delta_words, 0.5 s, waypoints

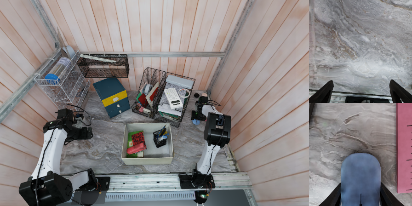R 328 868 557, 3 95 32, 100 0 -9, 56. L -422 724 334, -3 97 26, 99 0 10, 88. Camera 886, 0 77 63, 100 0 0

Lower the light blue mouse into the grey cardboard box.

R left 56 up 154 near 130 ccw 9 close 41 L right 0 open 1
